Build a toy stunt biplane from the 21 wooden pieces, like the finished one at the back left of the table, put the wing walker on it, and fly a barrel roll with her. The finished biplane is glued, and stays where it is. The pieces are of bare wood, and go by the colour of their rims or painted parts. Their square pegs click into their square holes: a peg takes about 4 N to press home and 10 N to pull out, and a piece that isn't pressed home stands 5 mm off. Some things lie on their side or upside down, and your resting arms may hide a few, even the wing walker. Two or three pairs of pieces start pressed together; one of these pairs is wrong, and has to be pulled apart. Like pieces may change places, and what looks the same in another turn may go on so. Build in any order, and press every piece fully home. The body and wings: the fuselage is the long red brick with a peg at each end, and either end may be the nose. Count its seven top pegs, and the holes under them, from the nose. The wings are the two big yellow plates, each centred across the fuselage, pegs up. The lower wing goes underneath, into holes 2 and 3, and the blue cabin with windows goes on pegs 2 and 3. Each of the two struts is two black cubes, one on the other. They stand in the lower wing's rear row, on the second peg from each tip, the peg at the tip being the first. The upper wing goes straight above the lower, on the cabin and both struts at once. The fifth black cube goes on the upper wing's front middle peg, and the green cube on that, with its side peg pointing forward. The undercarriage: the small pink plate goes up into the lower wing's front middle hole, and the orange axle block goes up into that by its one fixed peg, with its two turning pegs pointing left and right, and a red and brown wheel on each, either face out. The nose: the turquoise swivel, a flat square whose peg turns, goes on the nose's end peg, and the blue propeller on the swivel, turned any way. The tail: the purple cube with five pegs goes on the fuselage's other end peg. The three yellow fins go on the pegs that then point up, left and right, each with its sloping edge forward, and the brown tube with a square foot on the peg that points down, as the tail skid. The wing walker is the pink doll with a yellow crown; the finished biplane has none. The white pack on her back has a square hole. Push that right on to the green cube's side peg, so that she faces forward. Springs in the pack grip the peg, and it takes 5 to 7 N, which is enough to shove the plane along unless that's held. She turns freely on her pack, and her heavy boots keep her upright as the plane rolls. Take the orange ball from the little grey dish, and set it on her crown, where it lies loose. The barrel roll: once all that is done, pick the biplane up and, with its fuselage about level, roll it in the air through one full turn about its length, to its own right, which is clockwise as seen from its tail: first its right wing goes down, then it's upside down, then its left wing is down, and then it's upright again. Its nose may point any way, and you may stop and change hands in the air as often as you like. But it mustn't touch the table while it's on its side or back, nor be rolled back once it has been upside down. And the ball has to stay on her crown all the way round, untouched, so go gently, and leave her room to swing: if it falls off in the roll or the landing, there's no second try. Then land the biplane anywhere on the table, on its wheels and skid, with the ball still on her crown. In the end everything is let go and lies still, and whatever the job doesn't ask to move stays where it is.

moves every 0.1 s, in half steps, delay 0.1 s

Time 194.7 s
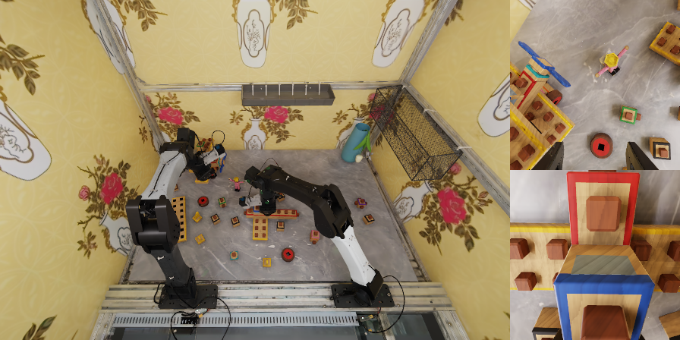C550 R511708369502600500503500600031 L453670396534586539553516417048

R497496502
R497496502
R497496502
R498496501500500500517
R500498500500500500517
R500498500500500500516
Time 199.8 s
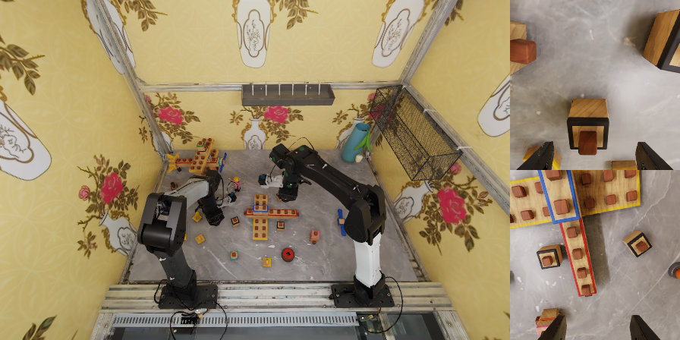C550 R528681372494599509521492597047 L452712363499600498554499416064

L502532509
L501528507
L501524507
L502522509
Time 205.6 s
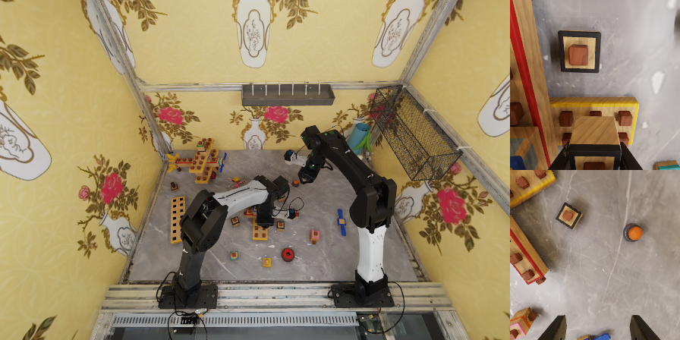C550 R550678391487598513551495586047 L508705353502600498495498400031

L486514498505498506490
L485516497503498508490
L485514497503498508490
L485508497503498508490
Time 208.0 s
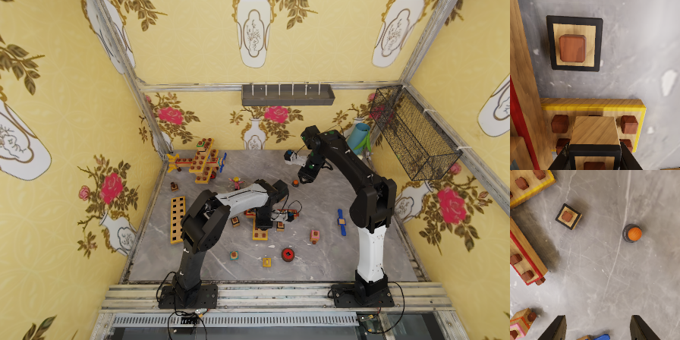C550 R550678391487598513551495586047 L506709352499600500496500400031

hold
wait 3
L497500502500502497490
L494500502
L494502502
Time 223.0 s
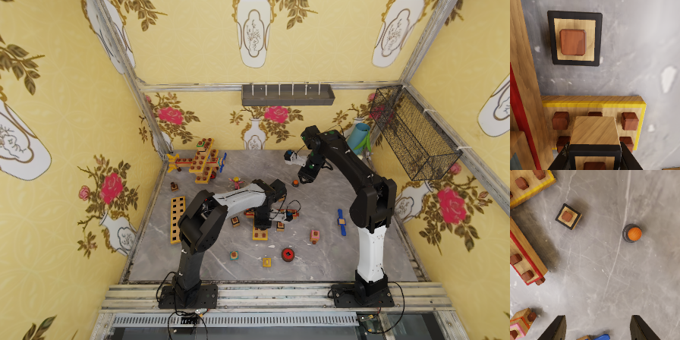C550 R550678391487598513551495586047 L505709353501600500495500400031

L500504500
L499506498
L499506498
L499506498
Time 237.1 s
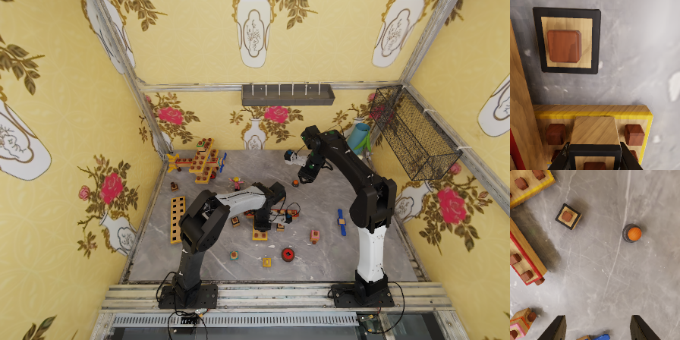C550 R550678391487598513551495586047 L505713352502600500495500400032

L500498500500500500516
L498498504
L498478507
L496460508
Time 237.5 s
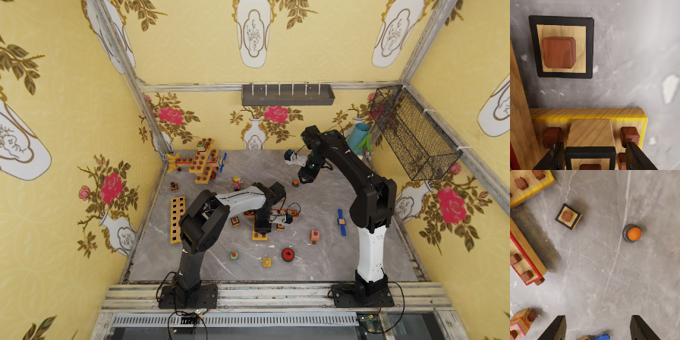C550 R550678391487598513551495586047 L506712352503600498494498400047

L495436507504500502517
L490420503505500503517
L467400506503492500509
L449384512503486498500
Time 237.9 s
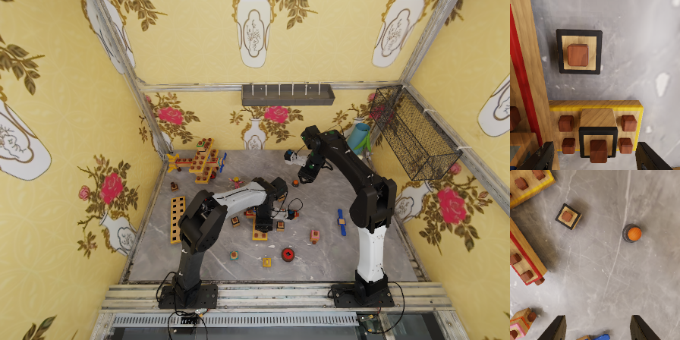C550 R550678391487598513551495586047 L507703353505600499495499400064

L421408516502478493500
L407438515499472493500
L408468506497474492500
L409488501495472491500
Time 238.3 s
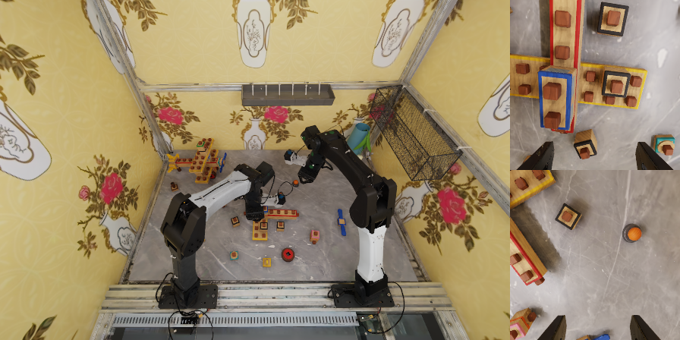C550 R550678391487598513551495586047 L495690359511599502510501400064

L412496501499472488500
L426494503503476488500
L431496509508474484500
L431502509511472481500
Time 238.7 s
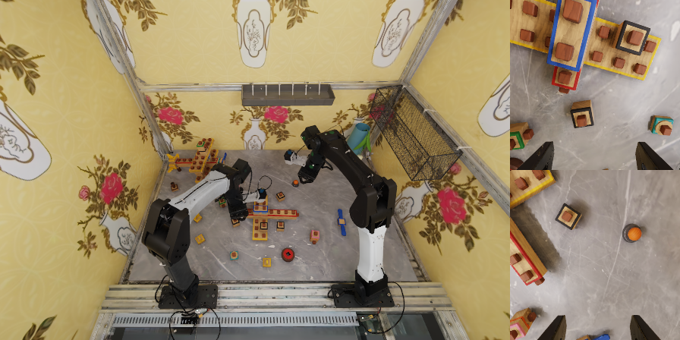C550 R550678391487598513551495586047 L482690359516599501524498403064

L438508506510476484500
L461526505510484490500
L486538508509492493500
L495548507506496495500
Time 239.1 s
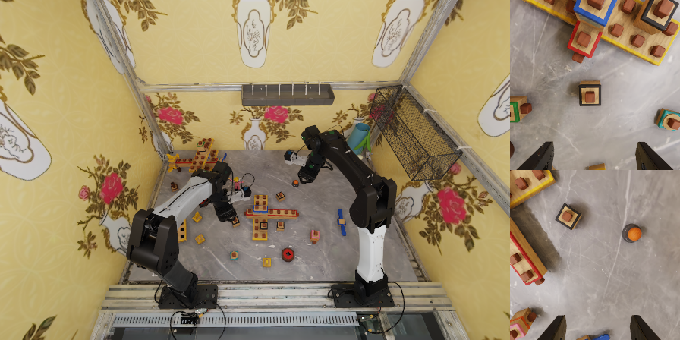C550 R550678391487598513551495586047 L472692359522597506537497407064

L496542508508496497500
L496530511506496498500
L500526510507498499500
L503524510
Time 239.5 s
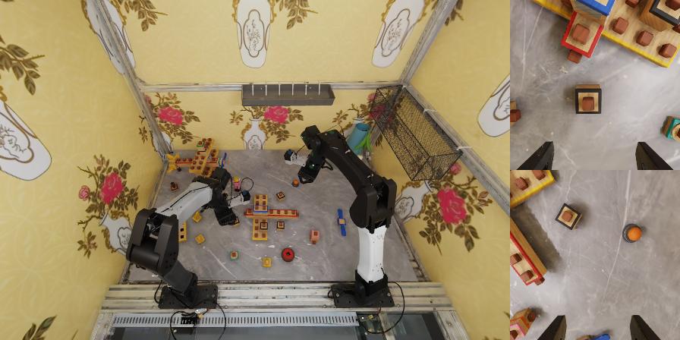C550 R550678391487598513551495586047 L472698358524597507537497407064

L503526508
L504528505
L505530503
L504534502
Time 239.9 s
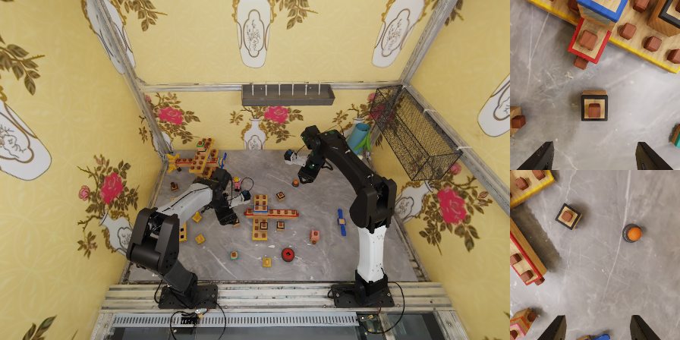C550 R550678391487598513551495586047 L472700360525596510537499407064

L503528500
L502522499
L502516496
L501516494
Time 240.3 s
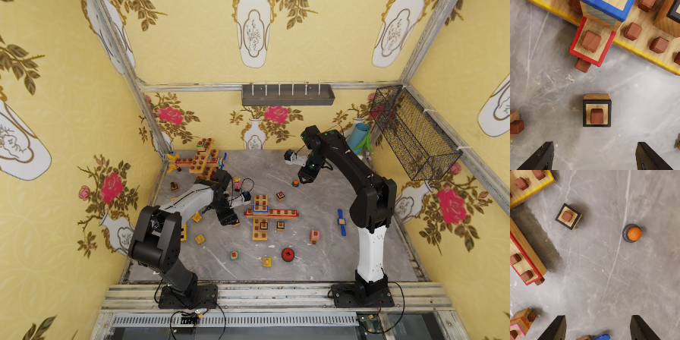C550 R550678391487598513551495586047 L472702361525596510537500407064

L499516493
L499516493
L498514494
L497510500
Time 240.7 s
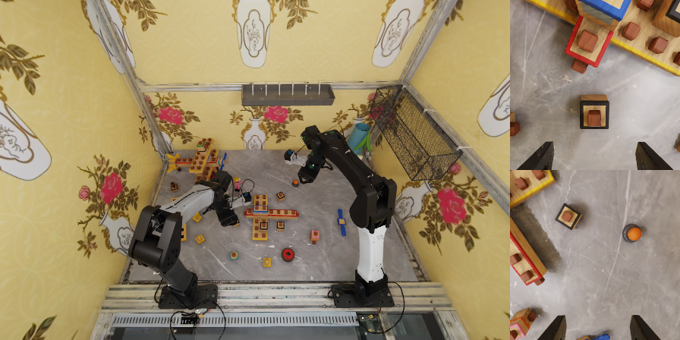C550 R550678391487598513551495586047 L473703360525596509538499407064

L496504501
L497502502
hold
hold
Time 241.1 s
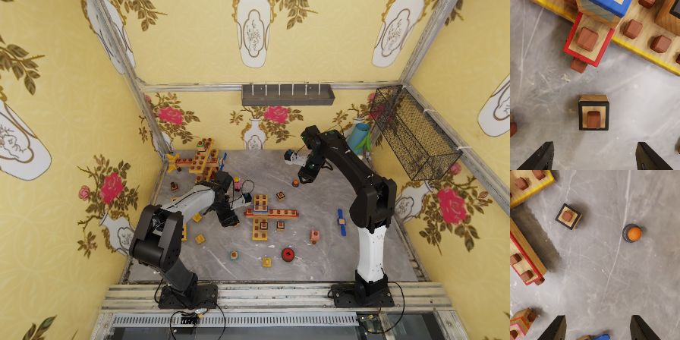C550 R550678391487598513551495586047 L473704360524597509538499408064

hold
hold
L502512499
L504526499
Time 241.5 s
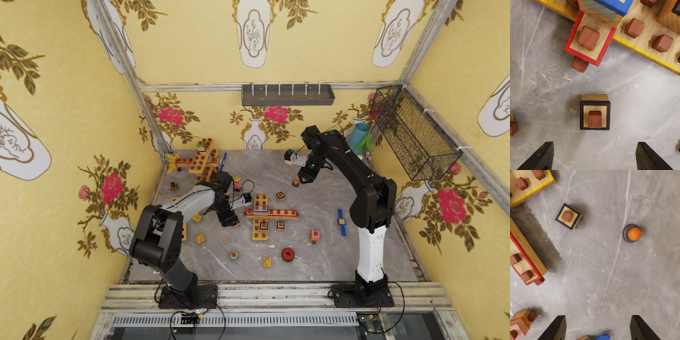C550 R550678391487598513551495586047 L473704360524597509538500408064

L508538501
L511542504
L510528510
L510522513
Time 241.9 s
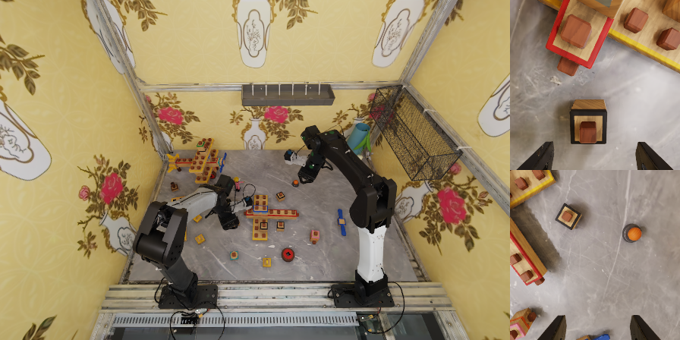C550 R550678391487598513551495586047 L473711359523597507538498407064

L510518513
L509520511
L508518507
L505516506
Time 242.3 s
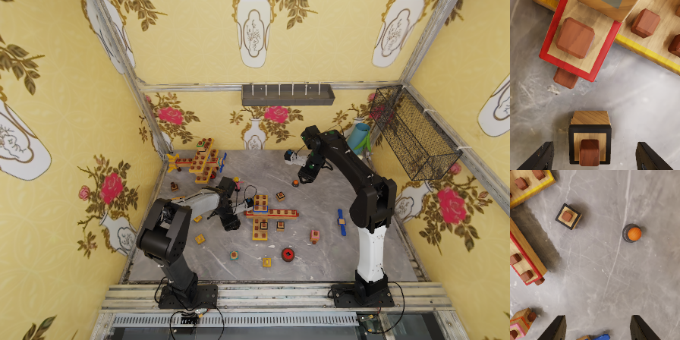C550 R550678391487598513551495586047 L474714360523597508538499407064

L505514506
L505506509
L503498510503500498500
L502494509503500498486
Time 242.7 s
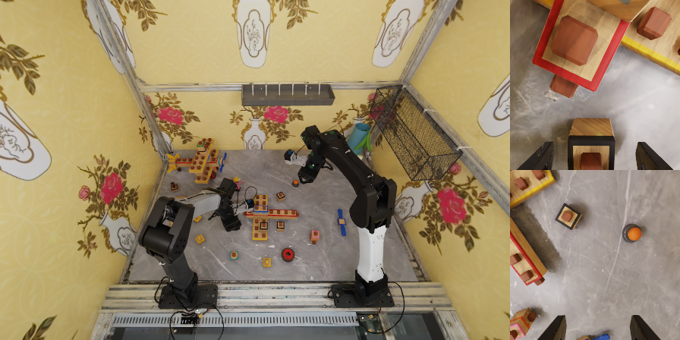C550 R550678391487598513551495586047 L475716361523597508538499408064

L501492507503500498486
L502492506502500499460
L501494504502500499460
L501494504502500499466
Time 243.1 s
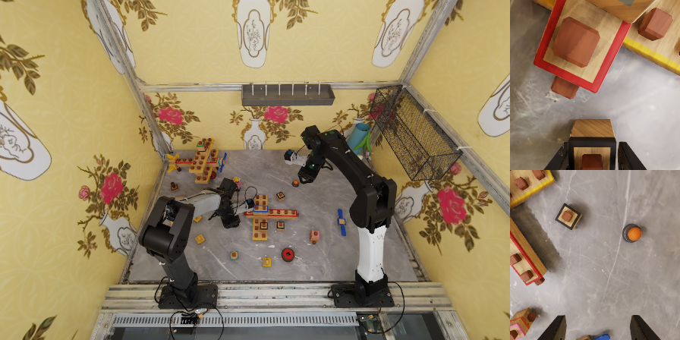C550 R550678391487598513551495586047 L475716361523597509538499408033

L501492504502500499471
L501494504502500499471
L501494504502500499471
L502494506
L502494506
L502494506
L504494505
L504494505
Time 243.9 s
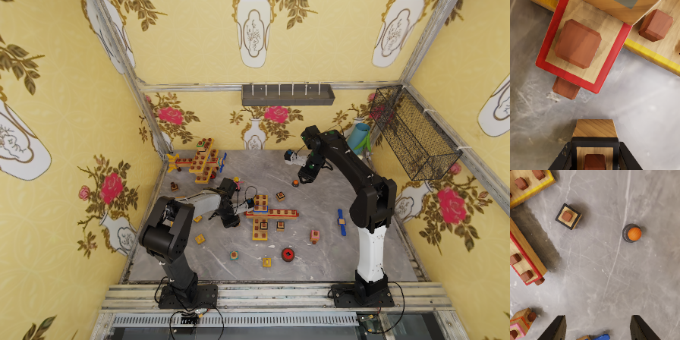C550 R550678391487598513551495586047 L475716361524597509538499408031

L502496503
hold
hold
hold
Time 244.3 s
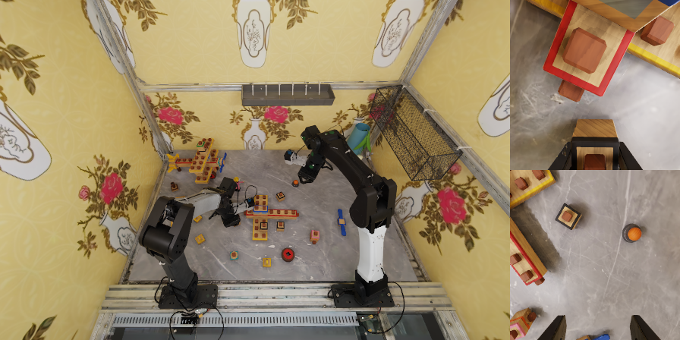C550 R550678391487598513551495586047 L475715362524597510538500408031

hold
R513488494500504503500 L501480502
R527476489497510505500 L501460504502500499490
R546460481495516509500 L501430504
R558448470493522513500 L500410500
R548448470494520515500 L502404496
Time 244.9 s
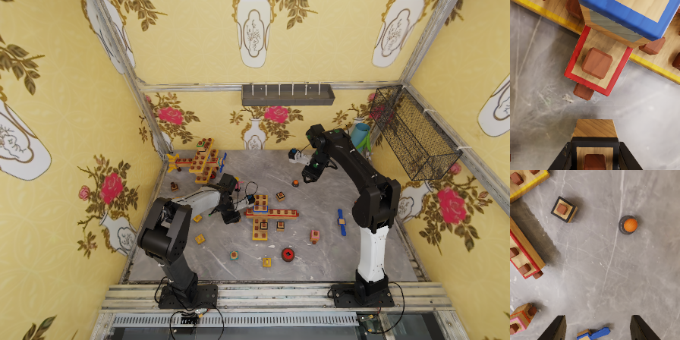C550 R556676391486598513555497583047 L476709364525596512538502408031

R534454468496516514500 L503408490496504501490
R520466471494514512500 L502416486492504503490
R513476474493510511500 L513426494491510505490
R511480476493510511500 L526434507491516505490
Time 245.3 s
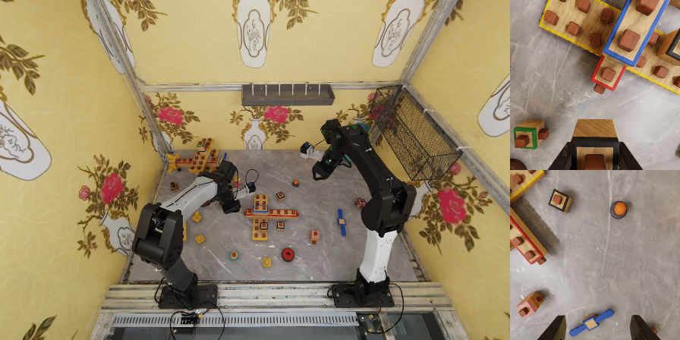C550 R563669388483597514563500578047 L478693367526596514538504408031

R511482479495510509500 L534446514489520506490
R506484485496506508500 L543472519487522506490
R500488487498504507500 L548488518483526508490
R495494491497502505500 L545494515485524507490
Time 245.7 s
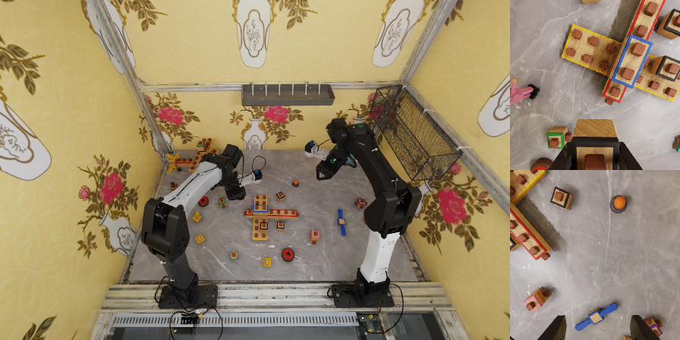C550 R565667386481597513566503575047 L485680375527595513529505404031

R494496492497502505500 L553500519487528506490
R495496494 L559504520489530506490
R495496494 L554510516489526506490
R496496495 L558526513488528504490
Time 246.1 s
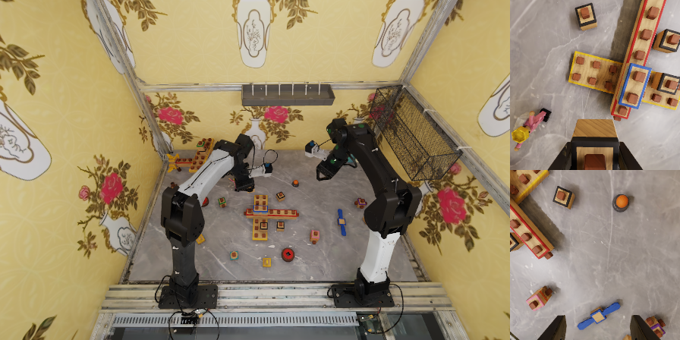C550 R565667385480597512566504575047 L496677382527596510516506401031

R499496498 L559540510488530504490
R500496500 L560544511488530504490
R500496500 L549568504489526506490
R498496501 L536586497489520506490
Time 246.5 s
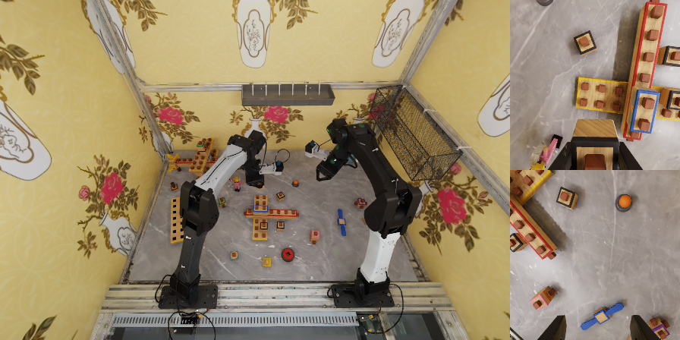C550 R564667385479597511566506575047 L505681386528596505503505400031

R498496501 L526598495489516506490
R500496503 L519582498492512503490
L514584499494508502490
L508580494494506499490
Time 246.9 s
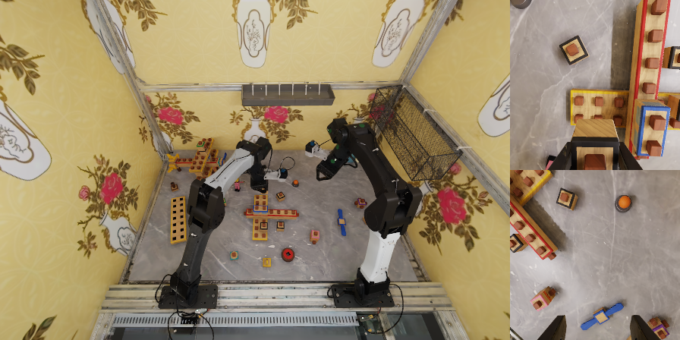C550 R564666385479597512567506574047 L508689385526597501497502400031

L505576491494504499490
L505564493
L507542499
L508536501
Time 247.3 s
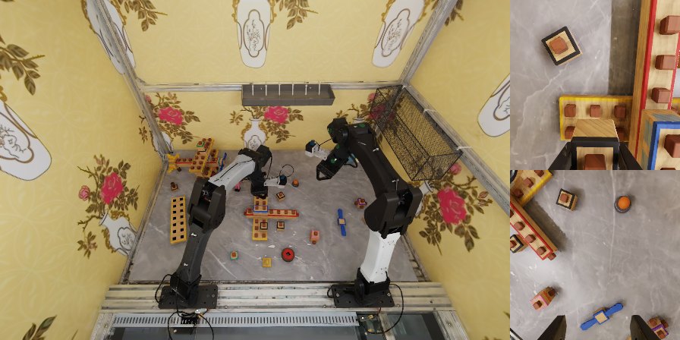C550 R564666385479597512567505574047 L507700385525597499497500400031

L507532499
L505534493
L504536492
L503538490
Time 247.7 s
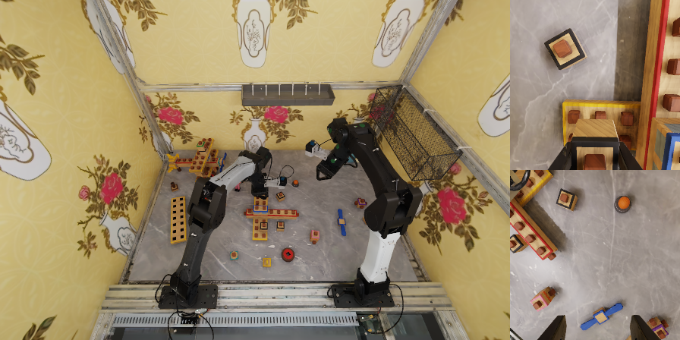C550 R564666385479597512567505574047 L508702386526597501497501400031

L503538490
L503536490
L501532489
L501528489
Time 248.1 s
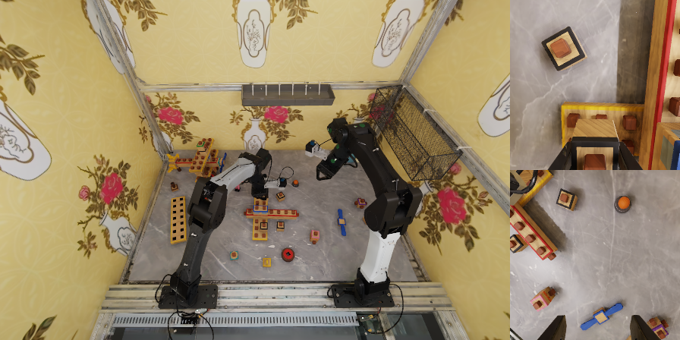C550 R564666385479597512567505574047 L508703386526596501497502400031

L500528487494504502490
L500528487494504502490
L499528486494504502490
L500524487494502502490
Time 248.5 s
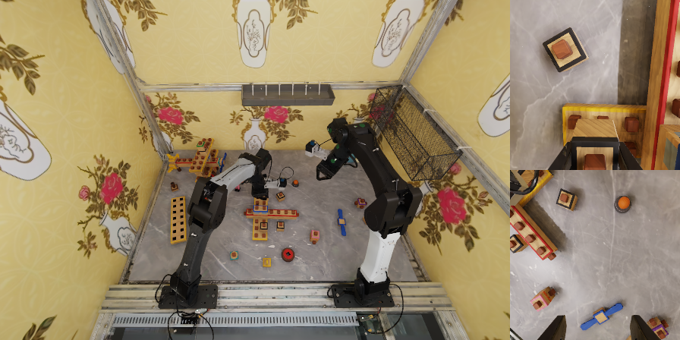C550 R564666385479597512567505574047 L508705386527596501496502400031

L501518492
L502510496
L500506497
hold
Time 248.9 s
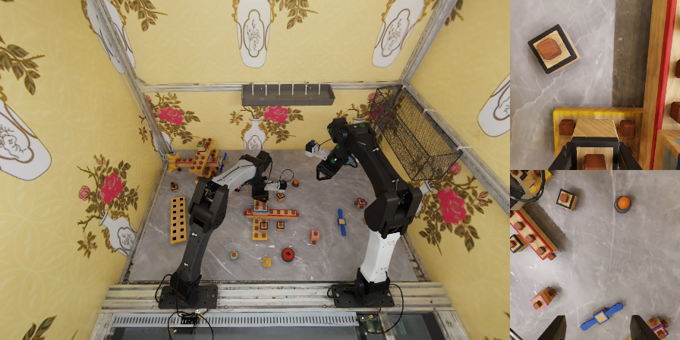C550 R564666385479597512567505574047 L509707385526597499495500400031

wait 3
L496504501
L491510502
L491510502
L494506505
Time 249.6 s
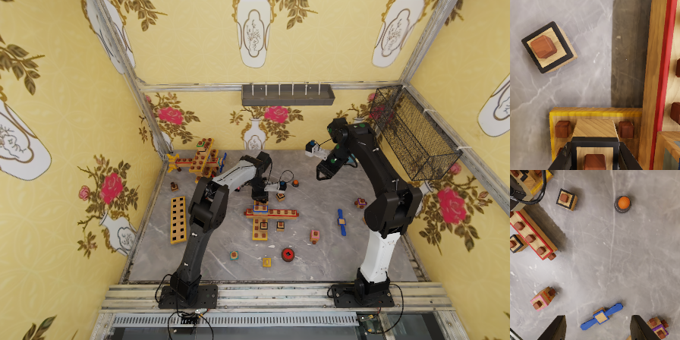C550 R564666385479597512567505574047 L508708384525597498495499400031

L498500507
L499498506
L498500504
L497500505
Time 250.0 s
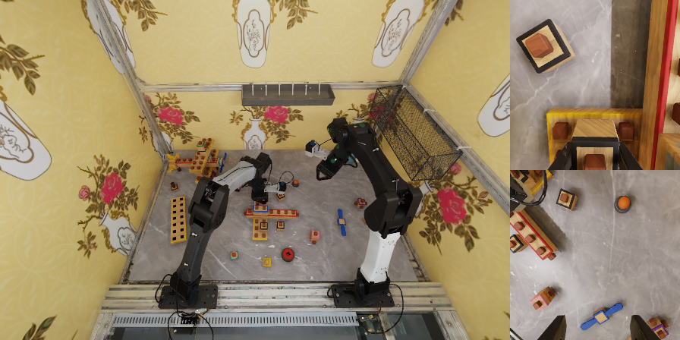C550 R564666385479597512567505574047 L508708384526597498495500400031

L497500502
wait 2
L498500501
L498502501
hold
L498504501
L498504501
L498506501
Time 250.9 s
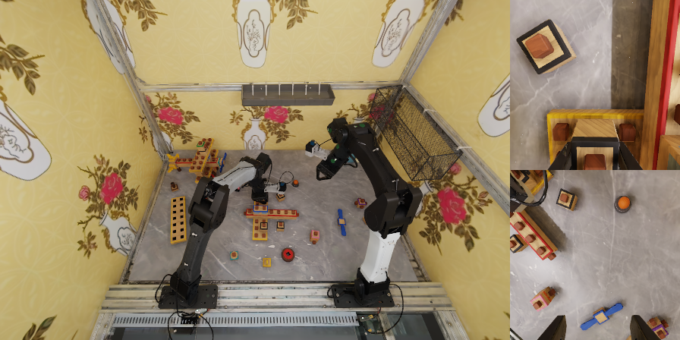C550 R564666385479597512567505574047 L508709384526597499494500400031

L498506501
L498506501
L498504501
L498504501
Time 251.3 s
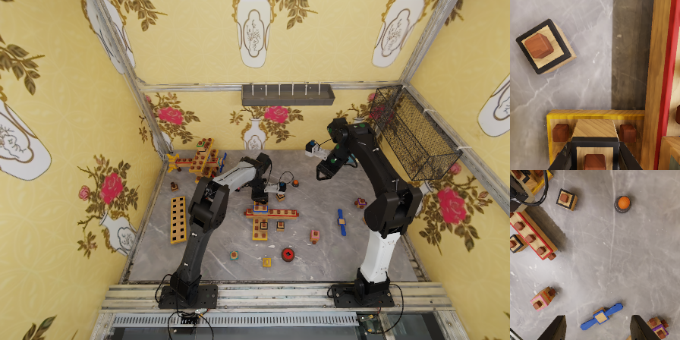C550 R564666385479597512567505574047 L508709384527596499495500400031

L498504501
L498504501
L498504501
L498504501
L497504500
L497504500
L497504500
L497504500
L497504500
L497504500
L496504501
L491504502
L491504502
L491504502
L491504502
L493504501
L493504501
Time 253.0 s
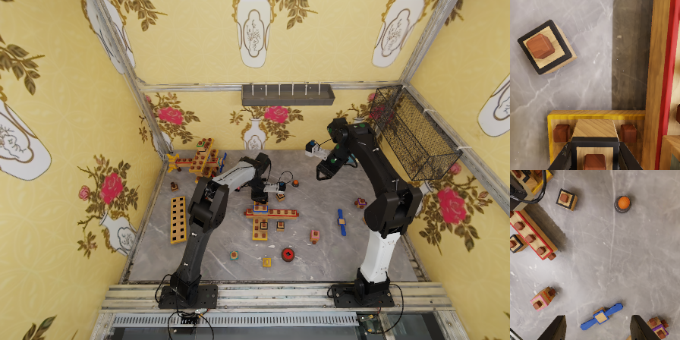C550 R564666385479597512567505574047 L508709384528596498494500400031

L491504502
L493504501
L493504501
L493504501
L493504501
L493504501
L493504501
L493504501
L493498501
L493490501
L493490501
L493490501
L493492501
L493494501
L494496499
L494496499
L494498499
L496498498
L494498499
L494500499
L496502498
L496504498
L496506498
L496506498
L496506498
L496506498
L494506499
L496506498
L496506498
L496506498
L496506498
L496506498
L496506498
L496506498
L496506498
L496506498
L496506498
L494506499500498503490
L492504499
L492504499
L492504499
L492504499
L493504501
L493504501
L492504499
L493504501
L494504499
L497502500
L504496502
L506496501
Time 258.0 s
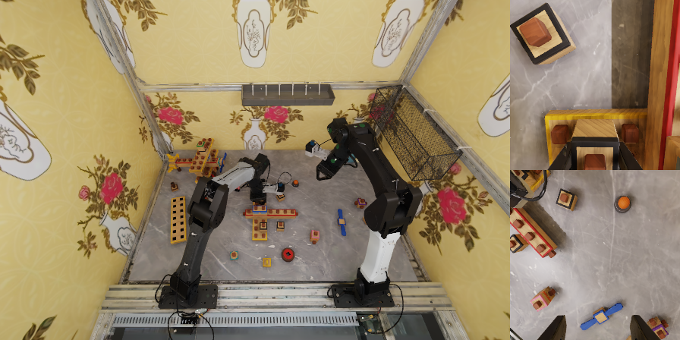C550 R564666385479597512567505574047 L506710384525597498495500400031

L506496501
L504496502
L504496502
L504496502
L504496502
L504496502
L504496502
L493522491495498504490
L481550482490494510490
L480554481489494511490
L473564473486494514490
L466574463482496519490
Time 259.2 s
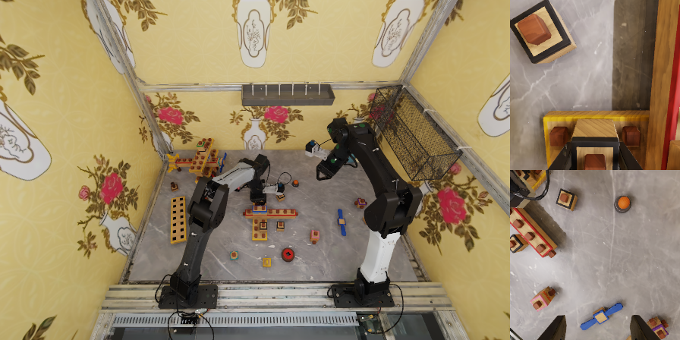C550 R564666385479597512567505574047 L506712384525597499497499400031

L467568465481498518490
L470564468482498516490
L485536481491498507490
L500506497500500500490
L504498502500500497490
L508490507503500495490
L507492505
L505494503
L505496503
L505494503
L504494502
L504496502
L504496502
L503496500
L503496500
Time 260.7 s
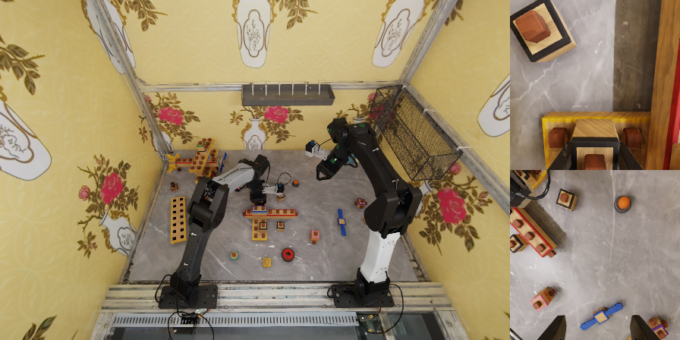C550 R564666385479597512567505574047 L506712384525597499497500400031

L503496500
L503496500
L503496500
L503496500
L503496500
L503496500
L503496500
L503496500
L500498500500500500517
L500500500500500500517
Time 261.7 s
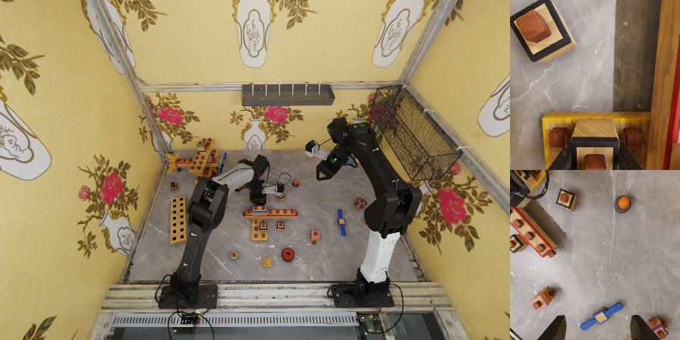C550 R564666385479597512567505574047 L506712384526597499498500400032

L500500500500500500516
hold
L494478499
L490458500500502500500
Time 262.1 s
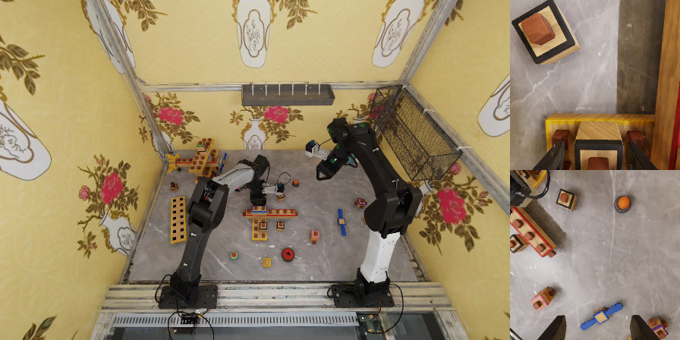C550 R564666385479597512567505574047 L507712385527596501498501400047

L482436504500500500500
L476412509
R479514493494510499509 L465400523507496499500
R462526487489520499509 L455400530508492501500
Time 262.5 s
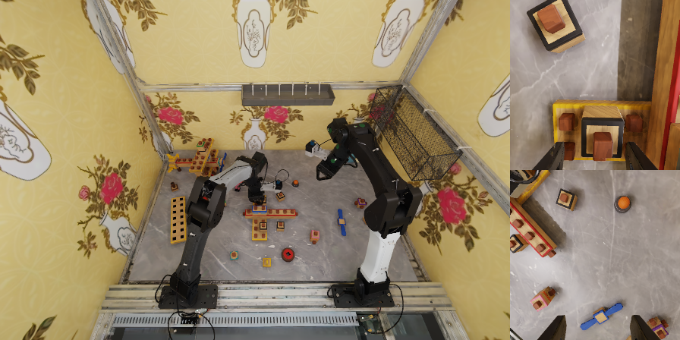C550 R564666385479597512567505574049 L504707386526597500500500400047

R447540481486526498505 L448410534508490504500
R440548479485530497500 L439424533508488507500
R443550479485536497500 L432432531506486508500
R448546483488540497500 L427436530507484509500
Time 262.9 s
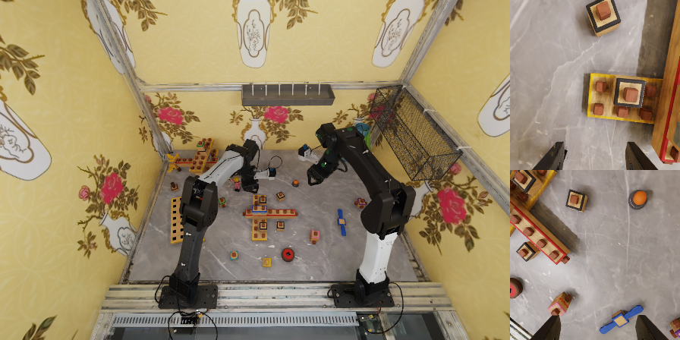C550 R555671381481598506575510566056 L495695394526596507508505400047

R450546481489540496500 L420440535510482510500
R451546480489540493500 L416448536511482511500
R451546477489540493500 L413454535511482511500
R467534488493532495500 L440462524510488510500
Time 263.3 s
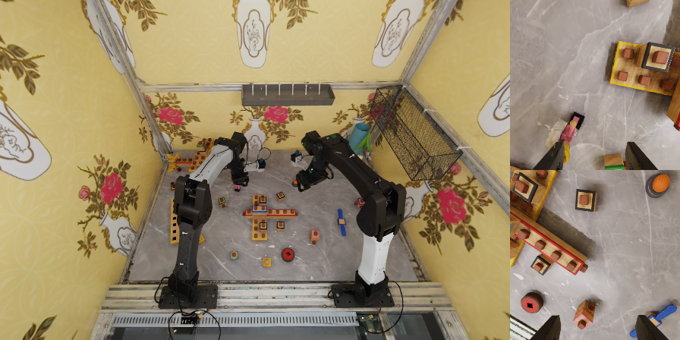C550 R546677377484599503585512552056 L483690400522597512519508402047

R465540479493534495500 L441468521510488510500
R459546474494540492500 L435474521510486510500
R459546471494536492500 L438476521512488509500
R451544464495538491500 L439480520510488510500
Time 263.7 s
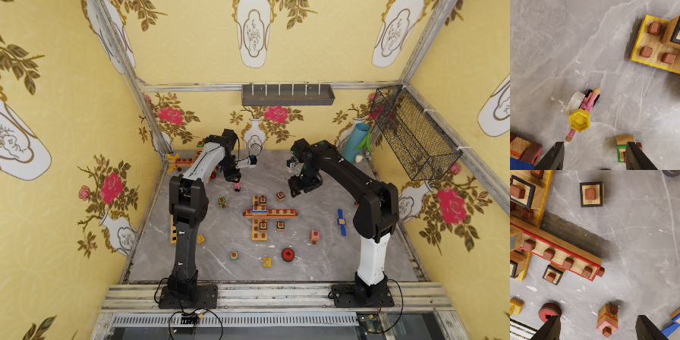C550 R540684372488599500592511538056 L474688403519597516526511404047

R456548463495542491500 L447484517509488508500
R464544467497540490500 L463486514509492508500
R465548462497542490500 L477484510508496507500
R463550460499544488500 L486482508507498505500
